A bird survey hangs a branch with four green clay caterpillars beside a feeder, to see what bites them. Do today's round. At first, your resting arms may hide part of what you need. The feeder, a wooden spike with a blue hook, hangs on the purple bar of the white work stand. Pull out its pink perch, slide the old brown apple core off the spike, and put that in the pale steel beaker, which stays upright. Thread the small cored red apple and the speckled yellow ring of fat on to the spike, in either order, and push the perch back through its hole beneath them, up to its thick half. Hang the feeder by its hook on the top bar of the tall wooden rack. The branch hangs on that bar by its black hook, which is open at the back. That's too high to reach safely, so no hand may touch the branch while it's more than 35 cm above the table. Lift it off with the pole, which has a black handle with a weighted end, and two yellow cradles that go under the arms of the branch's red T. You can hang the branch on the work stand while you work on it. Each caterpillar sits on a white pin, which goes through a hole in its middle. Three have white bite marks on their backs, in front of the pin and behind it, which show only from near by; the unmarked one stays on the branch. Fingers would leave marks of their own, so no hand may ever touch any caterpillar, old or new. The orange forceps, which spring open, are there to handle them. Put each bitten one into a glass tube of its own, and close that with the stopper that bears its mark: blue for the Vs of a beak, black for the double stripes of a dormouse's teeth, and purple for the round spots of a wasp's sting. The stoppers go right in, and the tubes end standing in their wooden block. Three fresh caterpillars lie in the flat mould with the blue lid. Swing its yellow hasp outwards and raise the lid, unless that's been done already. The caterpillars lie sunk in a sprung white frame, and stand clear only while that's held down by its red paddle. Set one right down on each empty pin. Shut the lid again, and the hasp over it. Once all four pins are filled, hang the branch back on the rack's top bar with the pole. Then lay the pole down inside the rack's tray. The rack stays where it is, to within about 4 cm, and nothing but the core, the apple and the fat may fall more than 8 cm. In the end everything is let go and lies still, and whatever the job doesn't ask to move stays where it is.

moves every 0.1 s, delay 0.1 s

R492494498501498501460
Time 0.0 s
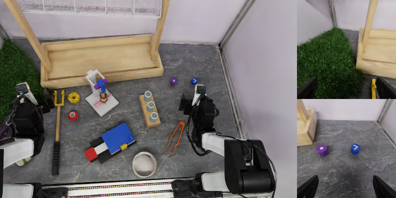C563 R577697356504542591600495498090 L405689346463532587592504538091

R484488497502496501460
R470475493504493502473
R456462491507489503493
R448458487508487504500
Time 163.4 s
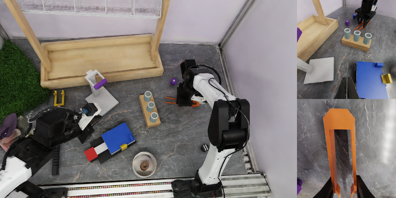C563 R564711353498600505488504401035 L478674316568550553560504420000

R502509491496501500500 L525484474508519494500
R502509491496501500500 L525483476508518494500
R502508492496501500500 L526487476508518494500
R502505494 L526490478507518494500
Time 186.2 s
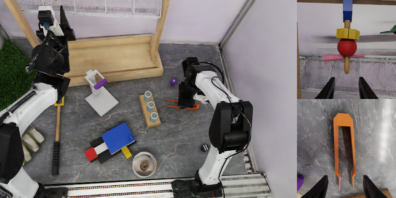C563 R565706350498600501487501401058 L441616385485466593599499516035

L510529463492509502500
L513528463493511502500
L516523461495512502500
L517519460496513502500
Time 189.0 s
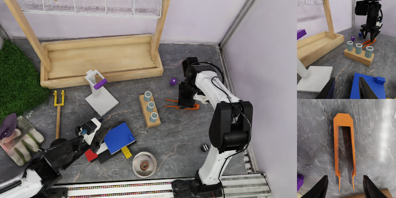C563 R565706350498600501487501401058 L484678312566521572573505432035

L525519479497512499500
L525516481497512498500
L519509486499509497500
L518505489500508496500
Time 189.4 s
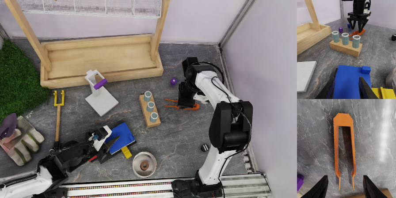C563 R565706350498600501487501401058 L491688306573529562564503423035

L518501491500508495500
L519502491500508496500
L518499492500507496500
L515492495502505495500
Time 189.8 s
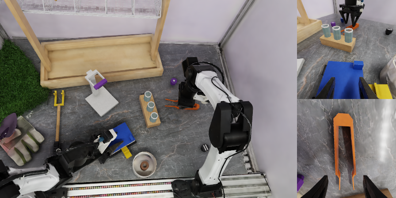C563 R565706350498600501487501401058 L496694304577533555558500419035

L513493496502504495500
L511495496502504496500
L511497496501504496500
L511496496501504496500
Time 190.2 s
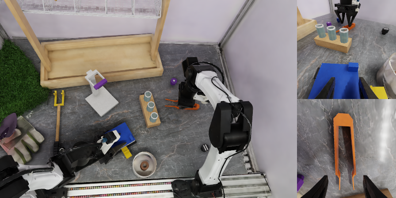C563 R565706350498600501487501401058 L498695303579533552556499417035

L512496496501504496500
L512496495501504497500
L510495496501503497500
L507494497501503497500
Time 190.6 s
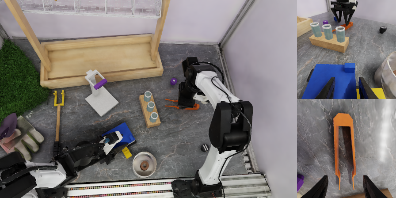C563 R565706350498600501487501401058 L500696302580533550554498416035

L505494498501502497500
L504496498501502497500
L503496499501501497500
L503496499501501497500
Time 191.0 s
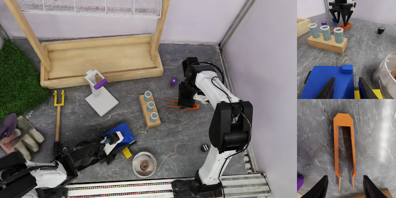C563 R565706350498600501487501401058 L501695302581532549552498415035

L502495499501501497500
L502495499
L501498499
hold
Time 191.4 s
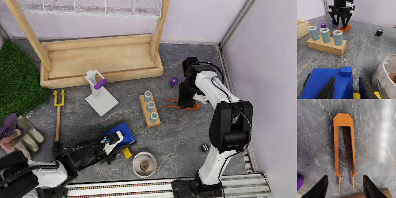C563 R565706350498600501487501401058 L502694302582530549552498414035

hold
hold
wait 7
L503502503501499501500
L506503506502498500500
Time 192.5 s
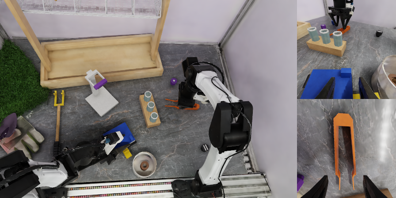C563 R565706350498600501487501401058 L502694302582530548551497414035

L509506508
L511503511502497499500
L510497512503497498500
L509495511503498498500
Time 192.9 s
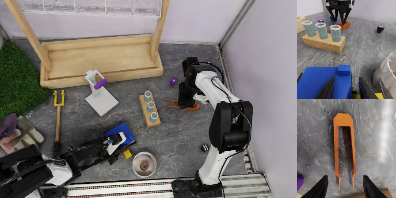C563 R565706350498600501487501401058 L505698303582532548551498414035

L508497510502498499500
L508497509
L508499509
L508500509
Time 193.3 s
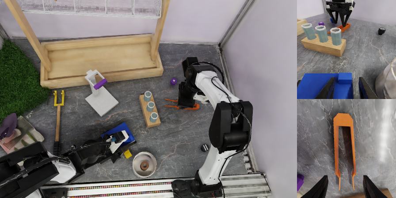C563 R565706350498600501487501401058 L506698304582531548551498414035

L506500508
L504500506
L501500504
L501500504
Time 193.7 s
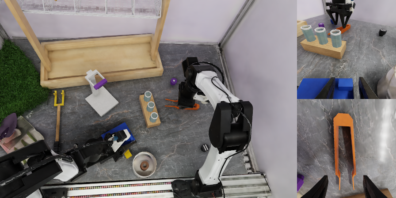C563 R565706350498600501487501401058 L508698305582530549552498414035

L501500504
L501501504
L501500504
L501501503500499500479
L500501501500499500479
L500501501500499500488
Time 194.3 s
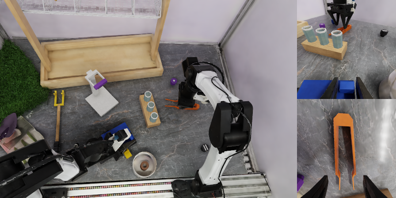C563 R565706350498600501487501401058 L508698306582530550552499415023

L499501501500499500495
L499501501500499500495
L499501501500499500495
L499501501500499500505
hold
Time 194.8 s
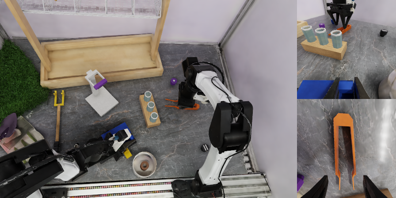C563 R565706350498600501487501401058 L509698306582530550552499415020

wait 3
L498498502497500499500
L497495503494500497500
L498492503489500494500
L497488503484501491500
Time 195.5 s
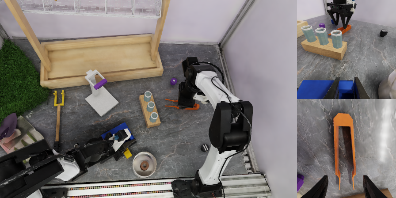C563 R565706350498600501487501401058 L508698306582529549552497415020

L497486504482501490500
L496486505480501490500
L496486506480501490500
L496487506480501490500
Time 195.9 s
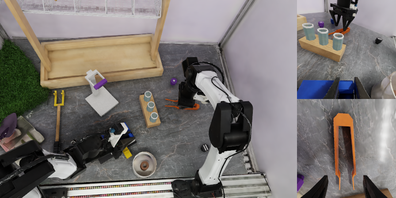C563 R565706350498600501487501401058 L508694307585528545551478417020

L496488506481501490500
L496489506481501490500
L496489507481501490500
L496488506481501490500
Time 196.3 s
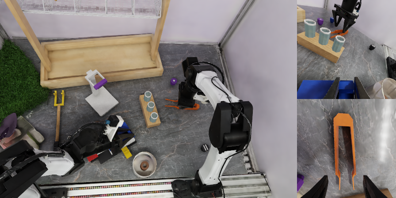C563 R565706350498600501487501401058 L507691309588526540547457423020

L495488507481501490500
L495488507480501490500
L495488508480501490500
L495488508480501490500
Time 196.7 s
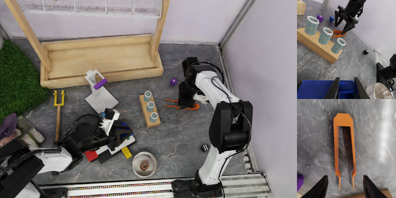C563 R565706350498600501487501401058 L505689312591523535542439432020

L494489508480501490500
L494490508480501490500
L494491509480501490500
L494492509480501489500
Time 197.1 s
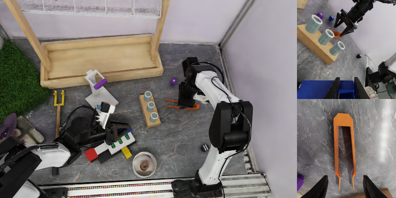C563 R565706350498600501487501401058 L503686314593519532534425444020

L494494509480501489500
L494494509480502489500
L494494509480502490500
L494494509481501490500
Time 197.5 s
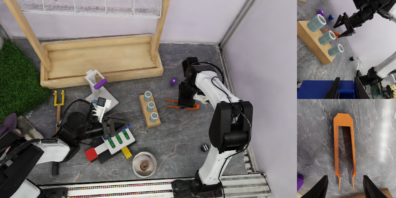C563 R565706350498600501487501401058 L501685317595514529526414457020

L494495509481502490500
L493496509480502490500
L493497509481502490500
L494497508482502491500
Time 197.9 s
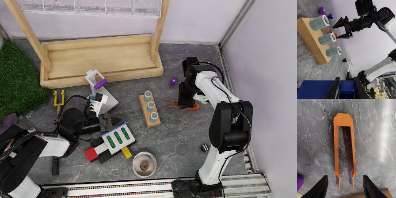C563 R565706350498600501487501401058 L499684321596509527516405473020

L496498505487501493500
L496499505489501494500
L496500505489501495500
L496500504490502495500
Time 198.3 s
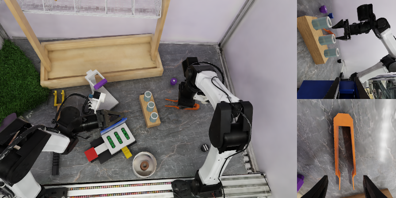C563 R565706350498600501487501401058 L498683323596504527508401486020

L496500505491502495500
L496500505491502495500
L497500503493502497500
L498500501496502498500
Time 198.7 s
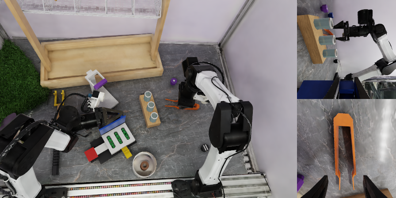C563 R565706350498600501487501401058 L497684325596501526503400495020

hold
hold
hold
hold
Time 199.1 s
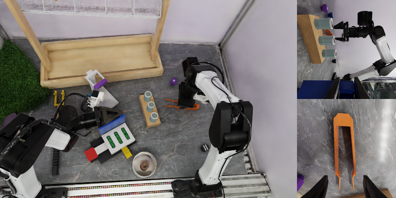C563 R565706350498600501487501401058 L496683325596501526502400496020

L500500499500502501520
L500500499500501501520
L500500499500501501512
L501498498
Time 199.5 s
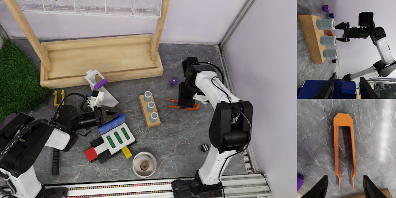C563 R565706350498600501487501401058 L496684326596502527502400498039

L501497498
L501496498
L493495497503502499500
L486495496503503499500
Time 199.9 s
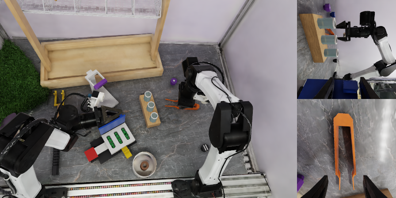C563 R565706350498600501487501401058 L496685325597502526503400498039

L476496496502501499500
L470496493502499500500
L465495486
L462492482503501499500
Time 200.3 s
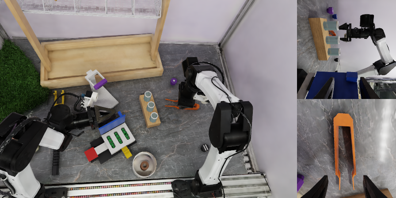C563 R565706350498600501487501401058 L488685325596503527504400499039

L473493484503502499500
L483496487501504502500
L490499491500506506500
L490502493498505508500
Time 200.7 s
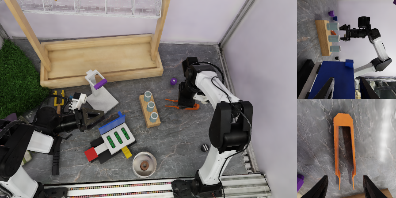C563 R565706350498600501487501401058 L479684322596504527505400498039

L488505498496504510500
L491510499493504511500
L493512499492504512500
L494511499492504511500
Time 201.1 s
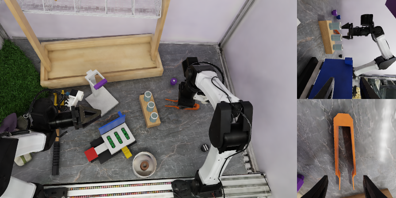C563 R565706350498600501487501401058 L475683324596513524514401498039

L494511499492503511500
L493510497491503512500
L492510496491504513500
L490510496491503515500
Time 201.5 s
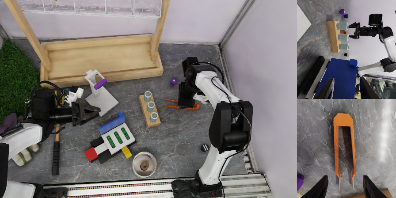C563 R565706350498600501487501401058 L474684326595523521523403502039

L488512495491503517500
L485515491489503520500
L483516489488504522500
L479519487486504524500
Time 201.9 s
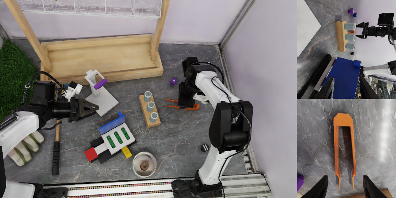C563 R565706350498600501487501401058 L471683328591538517537407504039

L476522484484505526500
L473524479482505527500
L471523476482505528500
L470521473483505528500
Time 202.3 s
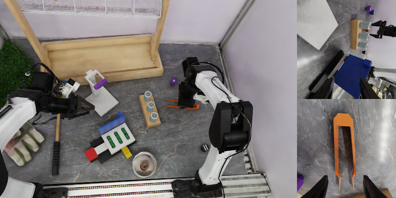C563 R565706350498600501487501401058 L465685328581558510557419510039

L468520471483505529500
L467518470483506529500
L467517468483506529500
L465516465483506529500
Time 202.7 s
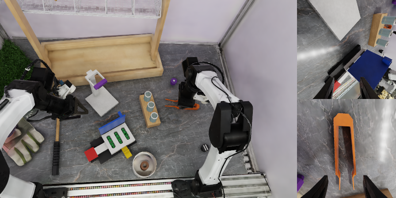C563 R565706350498600501487501401058 L457688324564577500576437514039

L463515463483506529500
L460514461483506529500
L459512460483506530500
L458510456483505529500
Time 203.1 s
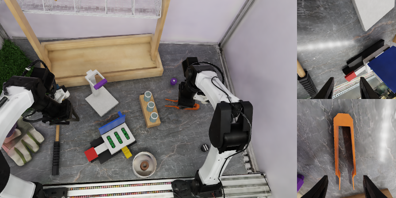C563 R565706350498600501487501401058 L448691317543590489590459516039

L459508456484505528500
L466505461487504523500
L469505461488503520500
L473504464489502517500
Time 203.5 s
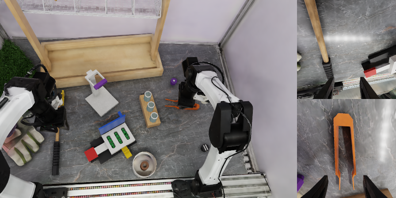C563 R565706350498600501487501401058 L438694310522595478597481516039

L475504466490502515500
L478504469491501513500
L482502474492501511500
L487503478493500508500
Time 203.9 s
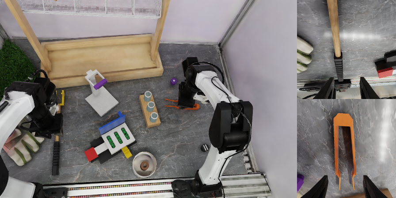C563 R565706350498600501487501401058 L433696304511596473599492514039

L491504481493500507500
L492506482494500506500
L493507485495500505500
L493509486495499505500
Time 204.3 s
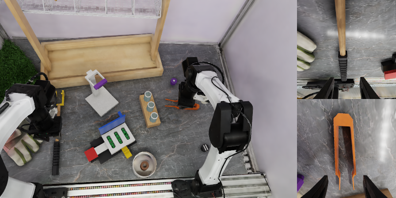C563 R565706350498600501487501401058 L432698302508595471599496513039

L494509487495499504500
L494507487495499504500
L495504488495499504500
L495503488495499504500
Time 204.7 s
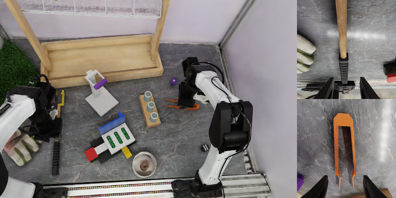C563 R565706350498600501487501401058 L432700302508596472599496513039

L495502487494499504500
L495502486494499504500
L495502486494499504500
L496501487494499504500
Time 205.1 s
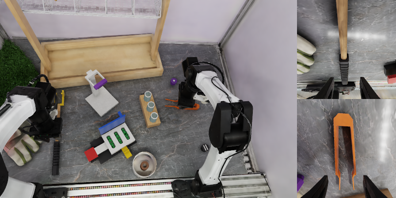C563 R565706350498600501487501401058 L431701301507596471599497513039

L497500490495499503500
L498499492496500502500
L499500494
L500500496
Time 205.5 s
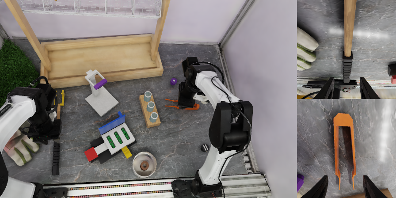C563 R565706350498600501487501401058 L430700299505595468599500514039

hold
hold
hold
hold
